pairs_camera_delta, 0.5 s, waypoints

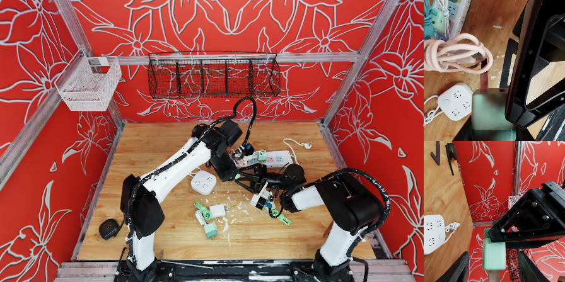R 101 130 793, -99 -13 3, 7 -69 -72, 58. L 61 121 788, 30 54 79, 42 67 -61, 41. Camera 880, -1 -65 -76

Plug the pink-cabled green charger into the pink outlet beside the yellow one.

R: position x=-9 y=-9 z=+6 rotation rx=-0.5 ry=+1.3 rz=+1.7 grip=-1 | L: position x=+0 y=+0 z=-1 rotation rx=+0.2 ry=+0.2 rz=+0.0 grip=-41
